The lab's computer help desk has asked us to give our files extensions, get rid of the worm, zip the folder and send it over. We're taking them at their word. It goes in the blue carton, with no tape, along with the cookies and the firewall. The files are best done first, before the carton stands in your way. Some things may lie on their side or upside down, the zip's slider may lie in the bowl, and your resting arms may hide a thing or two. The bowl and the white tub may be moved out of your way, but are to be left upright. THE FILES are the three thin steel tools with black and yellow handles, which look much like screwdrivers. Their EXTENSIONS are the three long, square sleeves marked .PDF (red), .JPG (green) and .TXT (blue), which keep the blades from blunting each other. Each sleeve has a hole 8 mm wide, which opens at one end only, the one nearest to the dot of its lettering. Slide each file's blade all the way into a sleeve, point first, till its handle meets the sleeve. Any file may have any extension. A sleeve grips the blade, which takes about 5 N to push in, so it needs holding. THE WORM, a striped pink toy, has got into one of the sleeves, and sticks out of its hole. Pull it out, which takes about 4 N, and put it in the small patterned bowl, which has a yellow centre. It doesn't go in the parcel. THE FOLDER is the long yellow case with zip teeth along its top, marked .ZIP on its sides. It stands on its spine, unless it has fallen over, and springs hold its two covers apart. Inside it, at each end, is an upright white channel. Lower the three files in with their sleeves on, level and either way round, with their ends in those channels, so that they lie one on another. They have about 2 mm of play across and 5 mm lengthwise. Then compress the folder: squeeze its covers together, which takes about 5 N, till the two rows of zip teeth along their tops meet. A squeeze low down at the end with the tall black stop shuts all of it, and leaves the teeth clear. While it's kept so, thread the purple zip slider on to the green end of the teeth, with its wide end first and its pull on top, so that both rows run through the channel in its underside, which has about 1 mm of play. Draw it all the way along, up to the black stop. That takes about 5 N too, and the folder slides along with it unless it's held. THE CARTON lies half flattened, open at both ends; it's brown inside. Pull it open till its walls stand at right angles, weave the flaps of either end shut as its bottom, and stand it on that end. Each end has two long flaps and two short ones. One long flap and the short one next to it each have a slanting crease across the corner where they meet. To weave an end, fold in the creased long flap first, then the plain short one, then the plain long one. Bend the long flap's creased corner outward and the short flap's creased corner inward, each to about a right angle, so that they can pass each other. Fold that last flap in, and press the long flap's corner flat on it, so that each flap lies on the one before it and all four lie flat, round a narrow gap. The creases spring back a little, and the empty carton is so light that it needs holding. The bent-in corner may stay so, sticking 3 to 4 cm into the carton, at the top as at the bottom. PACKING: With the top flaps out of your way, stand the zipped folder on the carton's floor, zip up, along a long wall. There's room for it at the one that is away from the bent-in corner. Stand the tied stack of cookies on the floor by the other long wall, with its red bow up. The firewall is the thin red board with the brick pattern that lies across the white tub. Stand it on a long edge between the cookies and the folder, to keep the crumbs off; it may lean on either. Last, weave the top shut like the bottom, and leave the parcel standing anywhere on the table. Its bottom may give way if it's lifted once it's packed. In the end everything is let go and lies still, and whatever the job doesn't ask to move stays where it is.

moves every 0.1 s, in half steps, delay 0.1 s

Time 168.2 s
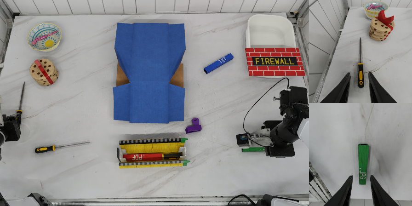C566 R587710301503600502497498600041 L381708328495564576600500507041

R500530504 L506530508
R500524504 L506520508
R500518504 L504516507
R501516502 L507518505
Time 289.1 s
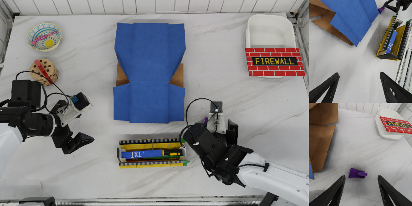C566 R543704324523562575597479487074 L445692316557579520550486415092

R515528465405418478500 L565538425540560434500
R509524466407408495500 L558526438543546436500
R502520465413402512500 L544510459537532446500
R492516463419398522500 L534500471531522456500
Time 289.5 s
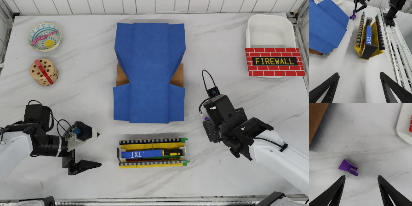C566 R551706323514588546590469531074 L455705303582557505514489402092

R484508461442396544500 L525492482524514465500
R480500463461396564500 L520492483516508471500
R479492464478402577500 L514490484507504478500
R470484473490406584500 L509490486500502482500
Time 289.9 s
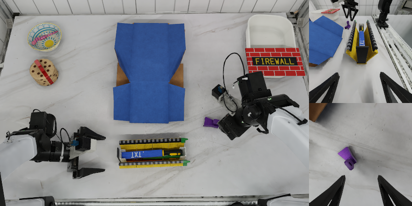C566 R556707321491597522575492565074 L459706302588546505505501400092

R463476481519420587500 L507490487497500486500
R463468486543436590500 L506492486493500488500
R466462486555452586500 L506490486492500489500
R467462493557460583500 L505492484492500489500
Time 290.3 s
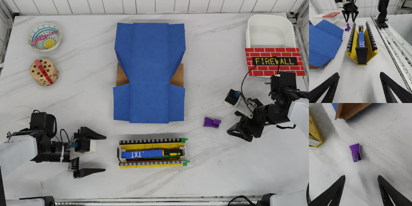C566 R560708319449585515546512588074 L459706302590544505504505400092

R466460500551468570500 L505490484489498488500
R469462501543476561500 L505490484489498488500
R470462500532482548500 L505492484489498488500
R476464497524488542500 L505492484489498488500
